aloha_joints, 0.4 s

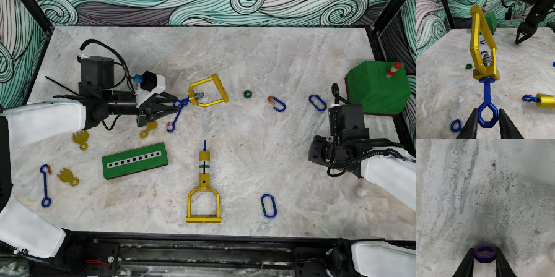R joints 4 79 32 -22 7 19, 274 -313 20, 37 -11 -92, -29 -96 0, 23. L joints -11 102 52 7 60 44, 358 88 127, 19 -92 -33, -98 -17 -8, 25. Camera -2 -18 698, 42 3 -91, 2 -100 -2
[-0.189, 1.781, 0.909, 0.114, 1.040, 0.771, 0.27, 0.068, 1.381, 0.564, -0.382, 0.127, 0.330, 0.26]

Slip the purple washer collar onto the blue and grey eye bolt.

[-0.189, 1.781, 0.909, 0.114, 1.040, 0.771, 0.00, 0.101, 1.314, 0.630, -0.502, 0.136, 0.294, 0.00]
